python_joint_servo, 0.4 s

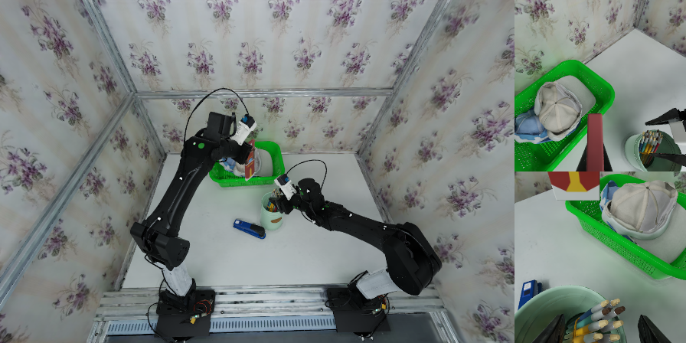R joints 33 87 49 8 -12 -6, 350 -33 165, 60 64 -49, 73 -69 -1, 61. L joints -23 102 119 -55 16 12, 418 78 365, 59 -54 -59, -67 -74 0, 3. Camera -122 61 888, 64 -2 -77, -2 -100 1
right.servo_j([0.579, 1.519, 0.855, 0.135, -0.212, -0.105])
right.gripper.move(0.061)
left.servo_j([-0.395, 1.773, 2.070, -0.967, 0.280, 0.201])
left.gripper.move(0.003)

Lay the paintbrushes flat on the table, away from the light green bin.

right.servo_j([0.576, 1.534, 0.868, 0.162, -0.212, -0.100])
right.gripper.move(0.036)
left.gripper.move(0.000)
